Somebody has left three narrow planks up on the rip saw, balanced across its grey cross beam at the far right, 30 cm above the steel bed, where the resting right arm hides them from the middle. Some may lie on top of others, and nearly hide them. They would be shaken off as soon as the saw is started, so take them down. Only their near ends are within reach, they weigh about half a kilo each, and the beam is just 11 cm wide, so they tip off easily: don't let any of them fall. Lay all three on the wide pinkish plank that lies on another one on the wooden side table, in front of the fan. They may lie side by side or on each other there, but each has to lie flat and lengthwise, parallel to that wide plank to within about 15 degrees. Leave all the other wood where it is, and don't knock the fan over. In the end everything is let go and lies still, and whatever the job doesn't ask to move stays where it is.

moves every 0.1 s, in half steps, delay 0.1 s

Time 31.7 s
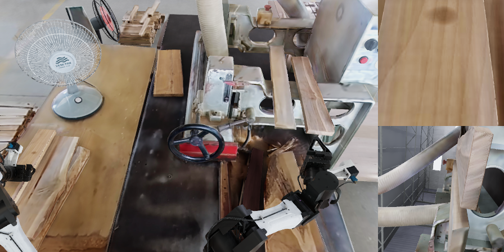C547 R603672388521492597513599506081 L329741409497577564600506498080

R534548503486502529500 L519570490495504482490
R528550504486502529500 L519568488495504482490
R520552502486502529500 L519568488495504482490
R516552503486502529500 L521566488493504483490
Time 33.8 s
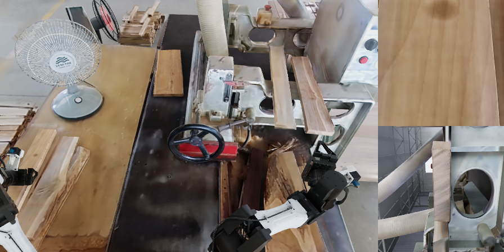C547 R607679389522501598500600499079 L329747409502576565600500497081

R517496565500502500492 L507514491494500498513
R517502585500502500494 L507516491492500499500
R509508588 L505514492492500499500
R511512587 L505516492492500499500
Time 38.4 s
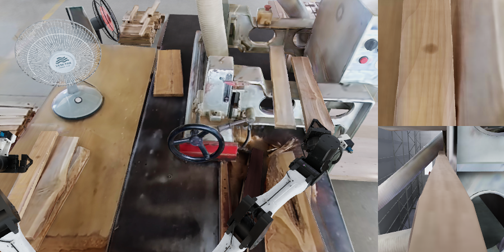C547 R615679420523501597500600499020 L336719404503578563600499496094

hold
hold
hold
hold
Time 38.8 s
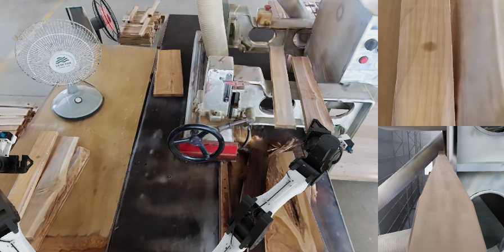C547 R615679420523501597500600499020 L336719404503578562600498497094

hold
R496488498502500496490
R494476497503500494490
R485446491509500489490
R481418484513500483490
R478410482514500481490
R470380476516500477490
R462352471522500472490
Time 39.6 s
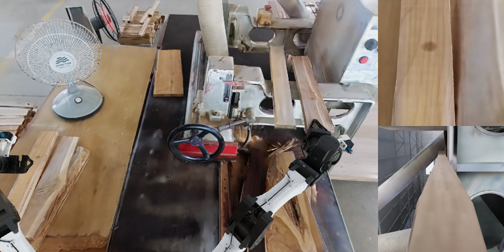C547 R615679420523500597501600500020 L336719404503578562600498497094

R464352471520500472490
R466354473520500472490
R468356475522500470490
R468356475522500470490
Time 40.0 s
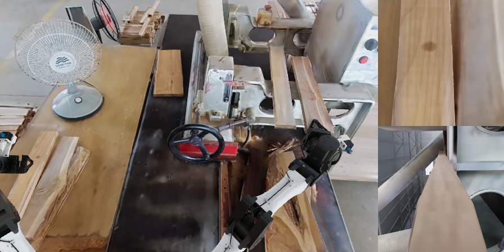C547 R615679420523501597499600499020 L336719404503578562600498497094

R468356473522500470490
R468356475522500470490
R468358475522500470490
R468362477522500470490
R464340471527500464490
R468352475525500464490
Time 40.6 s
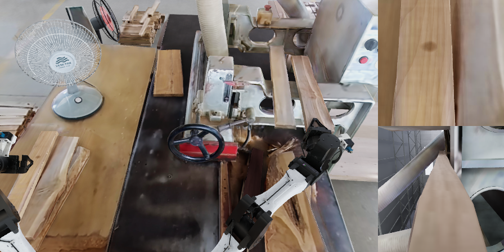C547 R614675419523500597499600500020 L336719404503578562600498496094

R474372478523500466490
R466384477525500468490
R456392472526498470490
R451394468524498472490
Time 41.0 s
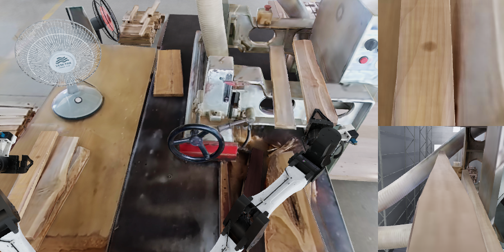C547 R610662416522493597507600506020 L336719404503578562600498496094

R435394461526498474490
R420394456530496475490
R410402453530496477490
R404408456532494479490 L504496500
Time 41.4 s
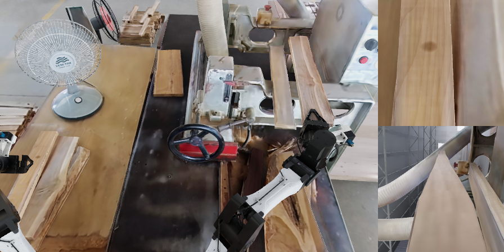C547 R601657410521490597507599509020 L336719404503578562600498496094

R400418460531494481490 L510494499500498500500
R400430460531494483490 L514492499
R423438470527496486490 L514488499
R429444468527496486490 L518474501502494502500
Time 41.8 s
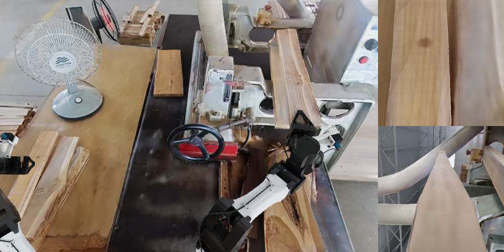C547 R586652404517483597506599516020 L338722403505579561600497496094

R429448466525496488490 L522464498504492504500
R420456458523498492490 L528458498506490503500
R435456467521498492490 L518458501506490505500
R431452467523498492490 L520458500506488505500
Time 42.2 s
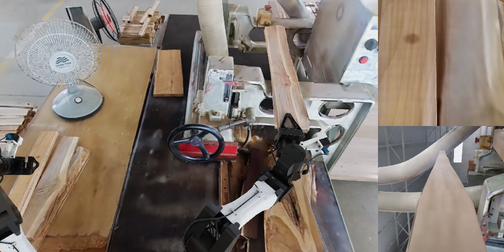C547 R575651399514480597503598520020 L343720402504580560600497497094

R431452465525500492490 L524458500506486503500
R424460458526500494490 L536458497504484504500
R443462469524502494490 L526458502506486503500
R443462471524502494490 L530454502506486503500
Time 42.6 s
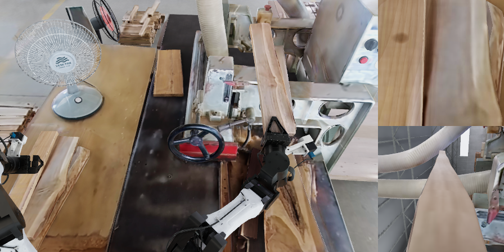C547 R563649394510476597501597524020 L349717402502580560600498500094

R443466467524502496490 L534456497506482503500
R433476461522502500490 L546456494506482503500
R452476472520504498490 L534456497506484503500
R450478476520502498490 L530452500508482503500
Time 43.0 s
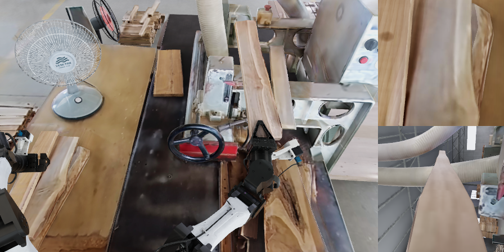C547 R551648389506472596498596528020 L357714401499580560600498504094

R448482476520502498490 L532456497506480503500
R438496473520502500490 L544458494504478502500
R456494481518502499490 L534460497506482502500
R455494486518502497490 L530458494506482502500
